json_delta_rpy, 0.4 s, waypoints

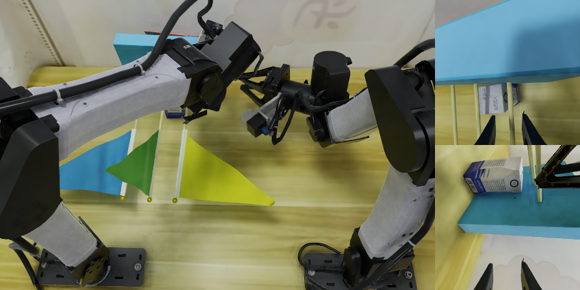R 368 -37 96, 43 88 -22, 17 16 97, 27. L 331 74 137, 59 23 -77, -8 -94 -34, 25. Camera -83 -1 720, 44 3 -90, 3 -100 -2

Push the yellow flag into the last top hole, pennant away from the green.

{"right": {"position": {"x": 0.2, "y": 0.0, "z": 0.3}}, "left": {"position": {"x": -27.5, "y": -7.4, "z": 46.4}, "rotation": {"roll": 0.3, "pitch": 0.3, "yaw": 0.0}, "grip": 0.29}}
